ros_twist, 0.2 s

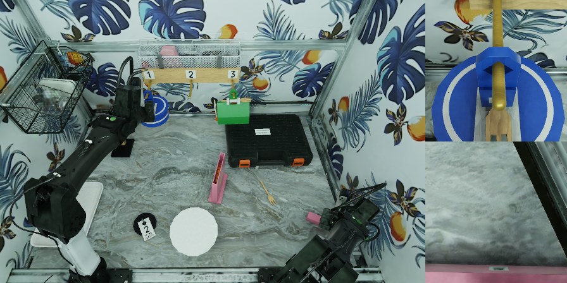R 186 -479 57, 47 -20 -86, -40 -92 0, 47. L 519 188 294, 87 0 -50, 0 -100 0, 48. Camera -127 -58 898, 63 0 -78, -1 -100 0

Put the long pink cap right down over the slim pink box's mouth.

right_twist: {linear: {x: 0.001, y: -0.002, z: -0.001}, angular: {x: 0.00, y: 0.00, z: 0.00}}
right_gripper: {position: 0.048}
left_twist: {linear: {x: 0.000, y: 0.000, z: 0.000}, angular: {x: 0.00, y: 0.00, z: 0.00}}
left_gripper: {position: 0.048}
